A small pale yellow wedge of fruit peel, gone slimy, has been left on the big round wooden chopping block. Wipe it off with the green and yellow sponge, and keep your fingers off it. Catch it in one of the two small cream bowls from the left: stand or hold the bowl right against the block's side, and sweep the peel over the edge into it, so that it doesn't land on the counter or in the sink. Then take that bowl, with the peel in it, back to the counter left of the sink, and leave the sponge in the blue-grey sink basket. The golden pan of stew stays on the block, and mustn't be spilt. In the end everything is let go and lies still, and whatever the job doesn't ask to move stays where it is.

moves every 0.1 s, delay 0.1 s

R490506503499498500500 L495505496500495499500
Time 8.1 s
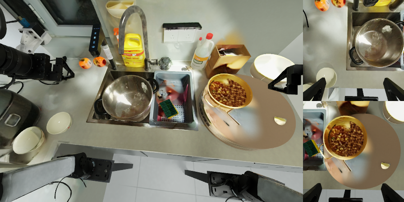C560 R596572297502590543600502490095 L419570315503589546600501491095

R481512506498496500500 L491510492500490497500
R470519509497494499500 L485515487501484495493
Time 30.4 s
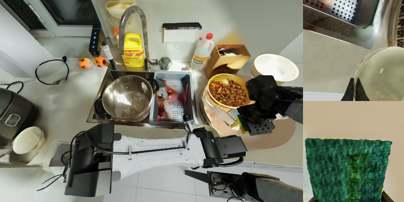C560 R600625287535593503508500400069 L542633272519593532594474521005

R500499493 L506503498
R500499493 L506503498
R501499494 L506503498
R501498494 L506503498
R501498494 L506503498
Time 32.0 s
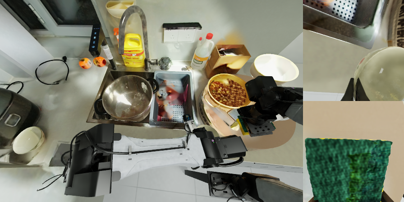C560 R600625285536593502508499400069 L542633272519593532594474521005

L506503498
L506503498
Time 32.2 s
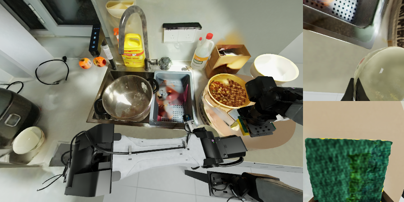C560 R600625285536593501508498400069 L542633272519593532594474521005

L506503498
R496500500500499500490 L506503498
R490500500500498500490 L506503498
R479500498500496500490 L506503498
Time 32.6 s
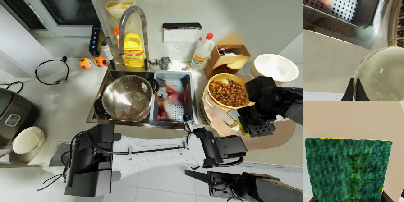C560 R599625285536593501509498400069 L542633272519593532594474521005

R470500497500495500490 L506503498
R465501496500495500490 L506503498
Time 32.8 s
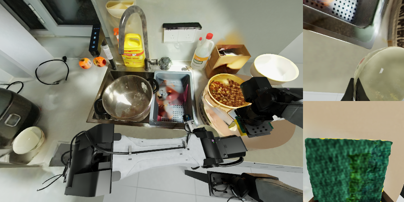C560 R596625285537593503513498401069 L542633272519593532594474521005

R464502495500496501490 L506503498
R477502495 L506503498
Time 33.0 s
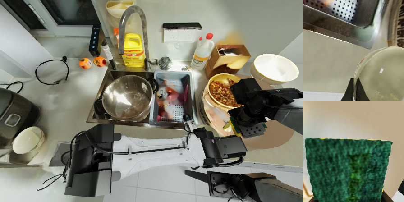C560 R590625284537593505518498402069 L542633272519593532594474521005

R480502495500501501490 L505503498
R481502495 L506503498
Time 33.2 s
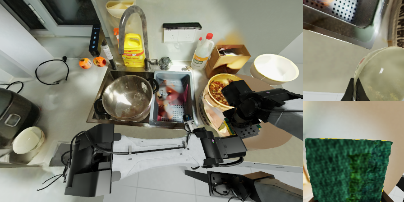C560 R585625284537593506520498402069 L542633272519593532594474521005

R478501495500501501490 L506503498
R485501496 L506503498
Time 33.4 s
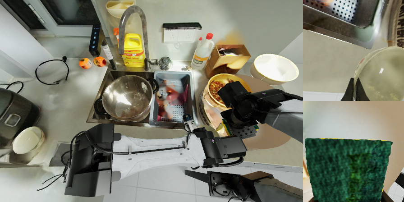C560 R582625283537593507521499402069 L542633272519593532594474521005

R488501497 L506503498
R489501497 L506503498
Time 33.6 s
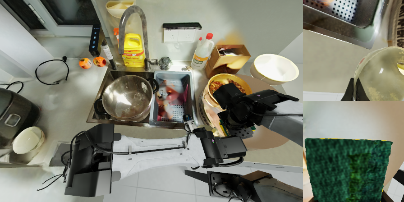C560 R580625283537593507521499402069 L542633272519593532594474521005

R487501498 L506503498
R488502499498501501490 L506503498
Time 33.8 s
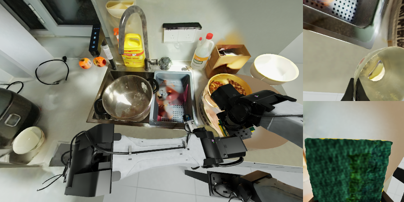C560 R579625282537593507521499402069 L542633272519593532594474521005

R489502499 L506503498
R488501500 L506503498
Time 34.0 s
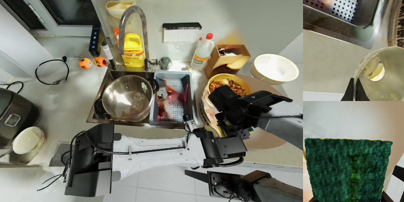C560 R577625281537593507521499402069 L542633272519593532594474521005

R487500500 L506503498
R490499501 L506503498
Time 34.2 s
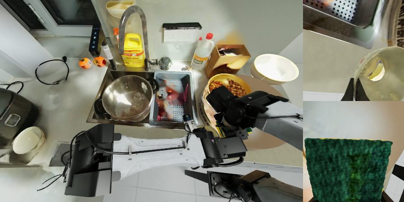C560 R576625281538592507521499402069 L542633272519593532594474521005

R493499502 L506503498
R495500502 L506503498
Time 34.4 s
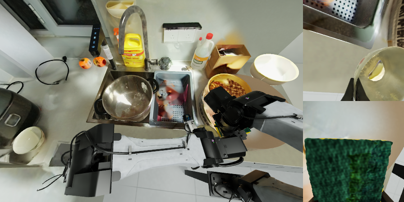C560 R575625281538592507521499402069 L542633272519593532594474521005

R495500502 L506502498
R495500502 L506503498
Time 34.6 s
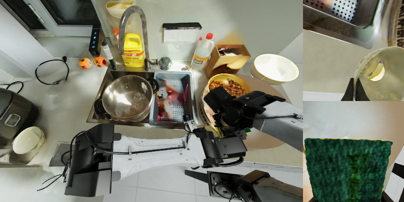C560 R575625281538592507520499402069 L542633272519593532594474521005

R495500502 L506503498
R495500502 L506503498
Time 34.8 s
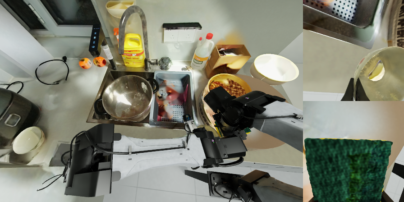C560 R575625281538592507520499402069 L542633272519593532594474521005

R495500502 L506503498
R495500502 L506503498
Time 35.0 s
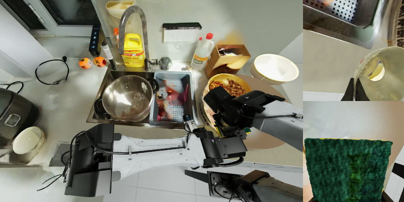C560 R575625281538592506520499402069 L542633272519593532594474521005

R496500501 L506503498
R497500500 L506503498
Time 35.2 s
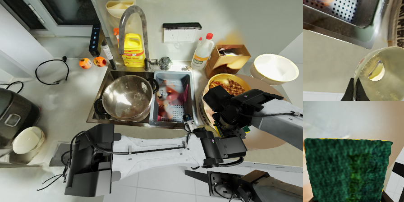C560 R574625281537593506520498402069 L542633272519593532594474521005

L506503498
L506503498
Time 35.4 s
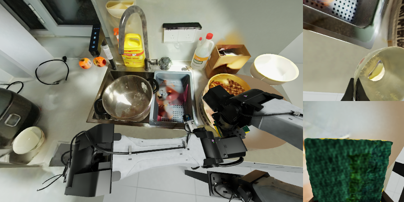C560 R574625281537593506520498402069 L542633272519593532594474521005

L505503498
L505503498
R497489501 L492495499498500498496
R496478502 L479488499498499498496
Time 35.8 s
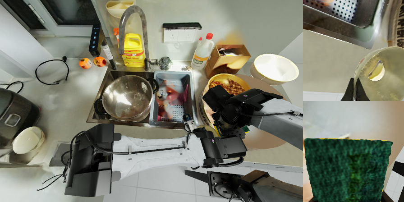C560 R574625281537593505520498402069 L542633272519593532594474521005

R496475502 L475486499
R495474500 L464481499498498500496
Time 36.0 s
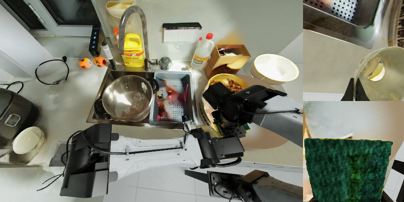C560 R572621283536593507520499402068 L541634272520592532594472521005

R494474498 L459478501499497499496
R491471499 L455475504499496498496
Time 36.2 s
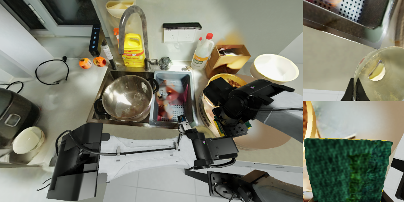C560 R571617284535593507520500402068 L535633271519593532594474521005

R489476500498496499490 L454475507500495496496
R487483500497493499490 L457475511500494495496
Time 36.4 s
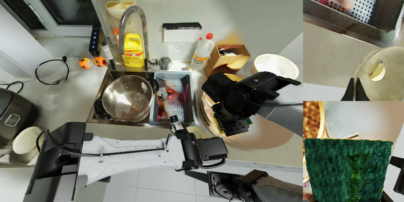C560 R569612285535593508521501402068 L527633271515594531595478522005

R487488500496490499490 L459476511500494493496
R483491504496488500490 L463476512501494492496
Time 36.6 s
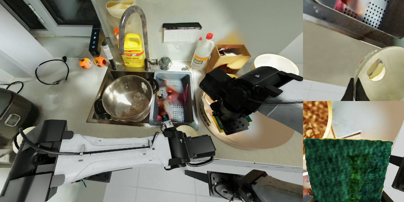C560 R566609286535593509524501403068 L518632272512594531595480524005

R481494507497486500490 L464476511501495491496
R479495509497485500490 L465477511501495491496
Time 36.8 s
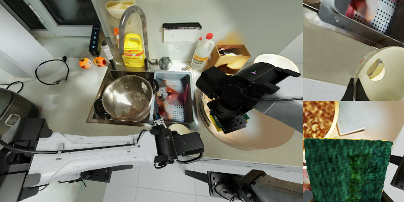C560 R563607287534593510529500404068 L510631273511594531594480527005

R478497510497485500490 L465478511501495491496
R476498511497484501490 L465479511501495491496
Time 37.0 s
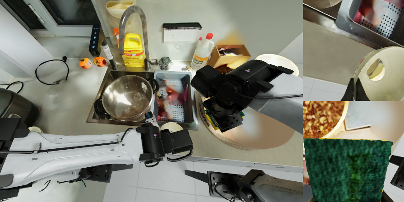C560 R559606288533594512536499407068 L503630274511594531593480529005

R476499511498484501490 L464481510502496492496
R476500513498484501490 L463482510502496492496
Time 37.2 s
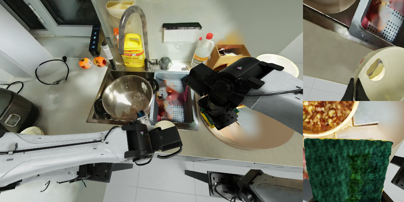C560 R555606290532594513543498410068 L496629276511594532592479532005

R476501515498484501490 L462483510502496493496
R476502517499484502490 L461484510501496494496
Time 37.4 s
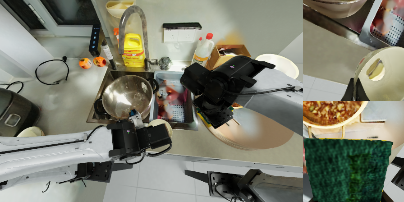C560 R552606292531594514549497413068 L489627277511594532591477534005

R477504518499483502490 L460486509501497495496
R477505520500483502490 L458488508501497495496
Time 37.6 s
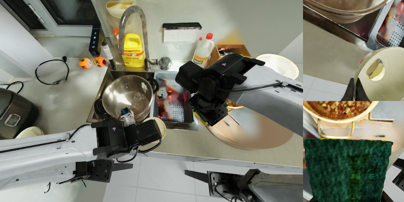C560 R548606294529595515555496417068 L483626278512594533590476536005

R476505522500483502490 L457489506501498496496
R476507523500483503490 L457489506501498496496
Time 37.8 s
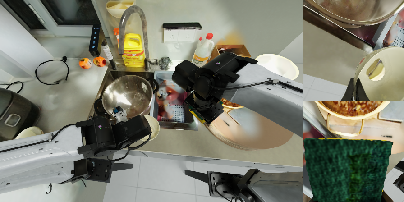C560 R545607296528595516561495421068 L476625280511594533589475538005

R476508524500483503490 L458490506501498497496
R477509525501482503490 L457492505501499497496
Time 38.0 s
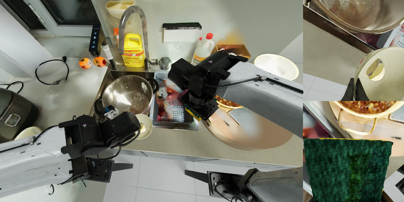C560 R542608299526595517566495425068 L468624281511593534588475541005

R478510526501482503490 L457493504501499497496
R478511527501482503490 L457494503501500497496
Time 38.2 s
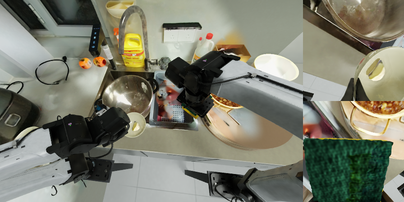C560 R539609302524595518572495431068 L461623282511593534586474543005

R479511528501482504490 L459494503501500498496
R480513528501482504490 L460495502501500498496
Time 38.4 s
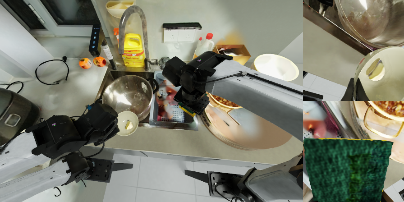C560 R537611305522596518577495437068 L453623284510593534585474546005

R482514527501483504490 L460496502501499498496
R483515527502483504490 L461496502501499497496
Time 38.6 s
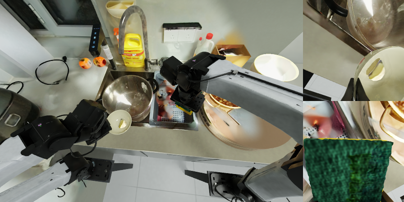C560 R534613307519596519582495443068 L445622284508594534583475550005

R484517528502484504490 L462496502502497497496
R485519528502485503490 L464496502503497497496
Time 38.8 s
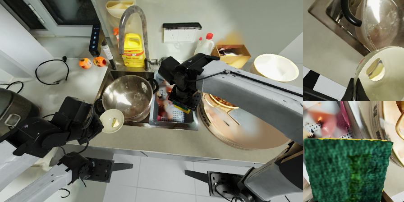C560 R531616310517597520586495450068 L437622285506594534579475556005

R485521528502485503490 L466496502503497497496
R486525527503487503490 L466496504504496498496
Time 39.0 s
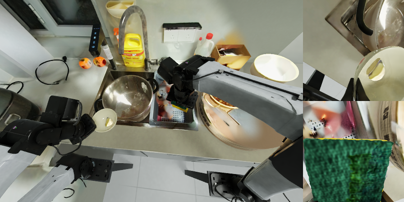C560 R530619312516597519589495455068 L429622285503594533575476562005

R488528526503488504490 L466495506505496498496
R489530525503490503490 L466494508506496498496
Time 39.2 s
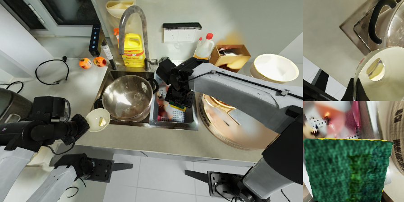C560 R528623315514597520592495461068 L422622285501595533570476567005

R493536521503491502490 L465493510507496498496
R495539518502491502490 L463490514509496499496
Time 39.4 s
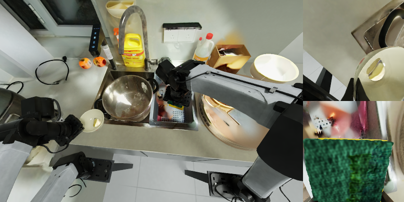C560 R526627318512597521593496465068 L415624283500596530565478573005

R496540516502491502490 L461486519511495501496
R495538518503491502490 L458483523513495503496
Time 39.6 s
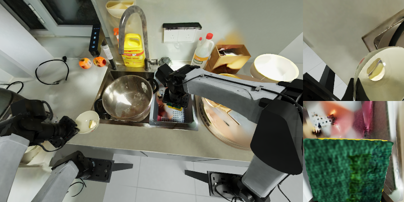C560 R526633318512597521595495468068 L409625282500596527559478578005

R495538519503492503490 L455482524513494504496
R496539518503492502490 L453483522513492505496
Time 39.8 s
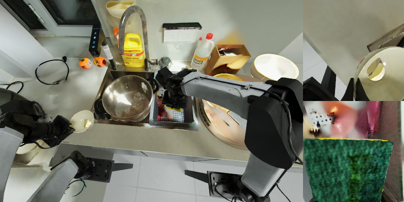C560 R525638320511597521596496472068 L403626283500597526554478581005

R497540516503493502490 L451486522512490506496
R497540514503493502490 L451490521512489506496
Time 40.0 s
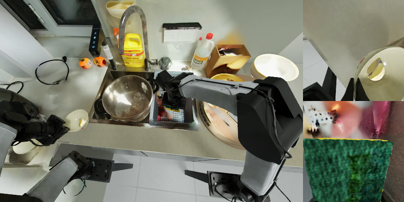C560 R525644321510597521597496475068 L396626284498596527549478584005

R497537513503494503490 L453491521511489506496
R498527512503495503490 L463489519511492506496
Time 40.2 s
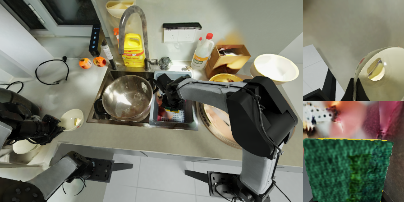C560 R524650322509597521597495477068 L390627285497596526543478587005

R499523511503497503490 L472492519511496507496
R500520509503498502490 L479497517511498507496
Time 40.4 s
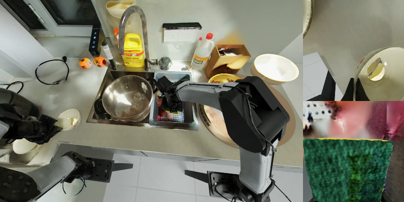C560 R524654323509597522598496479068 L386629286495596526540478589005

R501521507503498502490 L482501515510499506496
R502521505 L486504512509500504496
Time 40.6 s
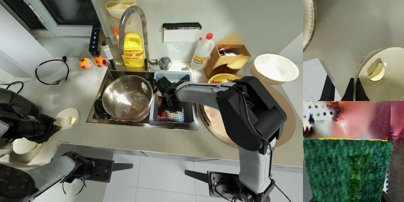C560 R524656324508597523598497479068 L383630287493596528540477589005

R503519505 L489503511509500504496
R502516506 L490501511509500504496
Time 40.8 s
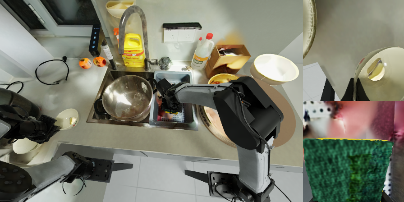C560 R524658323508597523598497480068 L382632287493596528539477589005

R502514505 L490499511509500504496
R503514505 L490499511508501504496
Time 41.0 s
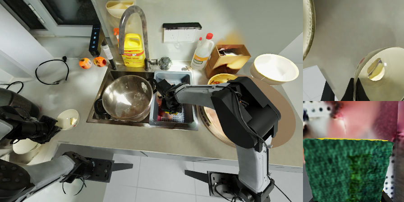C560 R523660324507597523598497480068 L381633287492595529539476589005

R503514504 L491501509507500503496
R503514504 L493502507506500503496
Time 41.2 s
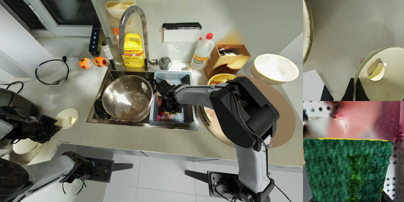C560 R523661324507597524598498480068 L380634289492595531540475588005

R504513503 L495502504505500502496
R504510503 L497501501504500502496
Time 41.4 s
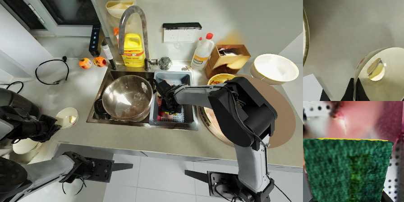C560 R523662324507597524598498480068 L379634290491594533540473588005

R504509503
R504508503
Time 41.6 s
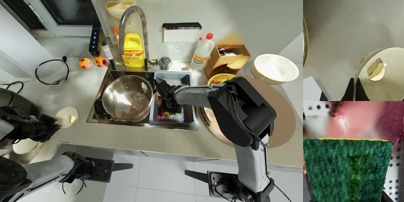C560 R523662324507597524598498480068 L378634290491594534541472587005

R504508503
R504508502
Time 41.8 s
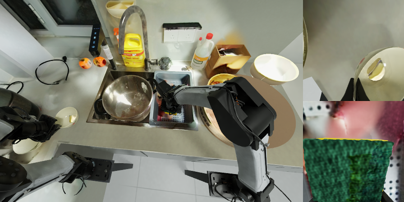C560 R523662324507597524598498480068 L378634290491593535541472587005

R504508502
R504508502
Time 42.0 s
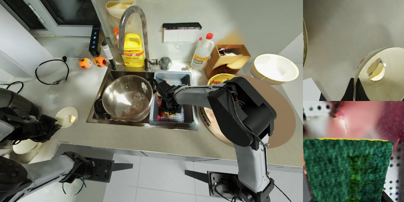C560 R523662324507597524598498480068 L378635290490593536541471587005

R504508502
R504508502
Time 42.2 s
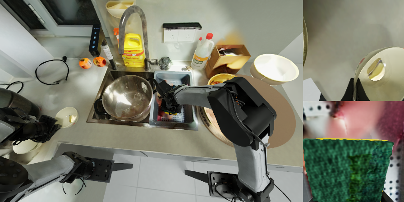C560 R523662324507597524598498480068 L378635290490593536541471586005

R504507502
R502504502
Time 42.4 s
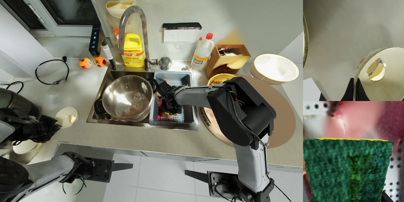C560 R524663324507597524598498480068 L378635290490593536541471586005

R500501502
R499500502
